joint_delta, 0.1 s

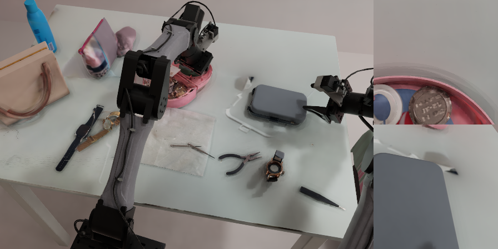R joints -7 133 101 -34 -62 -89, 520 -141 85, 30 86 -42, 91 -14 38, 65. L joints 0 145 128 -47 9 18, 593 201 30, 42 -16 -89, -35 -94 0, 43. Camera -188 -3 843, 55 18 -81, 30 -95 -1

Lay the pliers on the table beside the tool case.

R503482487517505524501 L501497517480498499499
